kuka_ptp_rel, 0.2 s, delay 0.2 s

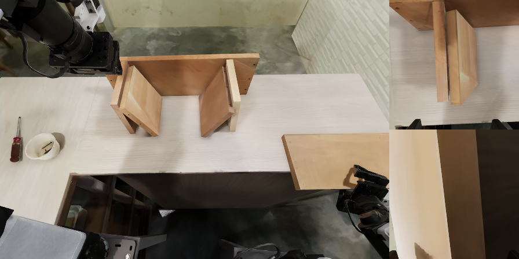R joints -61 104 25 34 -35 53, 249 -485 5, 78 -24 -57, -58 4 -81, 92. L joints -6 97 112 -83 -4 -8, 365 204 288, 39 3 -92, 5 -100 -1, 59. Camera 75 -22 578, 48 5 -88, 9 -100 -1

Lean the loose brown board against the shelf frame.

R: PTP_REL {A1 0.12, A2 -0.13, A3 0.05, A4 -0.10, A5 0.18, A6 0.20}
R: GRIP(92.4)
L: GRIP(60.0)
